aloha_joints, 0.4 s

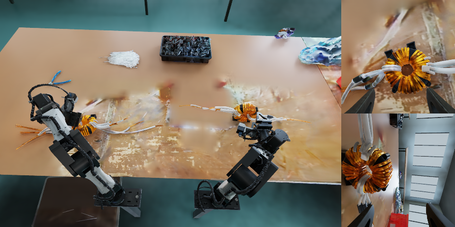R joints -47 86 34 37 -46 -102, 349 -428 178, 98 0 -19, 19 1 98, 69. L joints 45 100 83 -48 20 52, 337 480 164, 53 4 -85, -17 -97 -15, 70. Camera -158 3 986, 54 -1 -84, 2 -100 2
[0.778, 1.739, 1.457, -0.846, 0.349, 0.912, 0.75, -0.819, 1.508, 0.586, 0.638, -0.801, -1.787, 0.73]

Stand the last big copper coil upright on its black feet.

[0.715, 1.844, 1.634, -1.093, 0.185, 1.275, 0.74, -0.819, 1.508, 0.586, 0.638, -0.801, -1.787, 0.74]
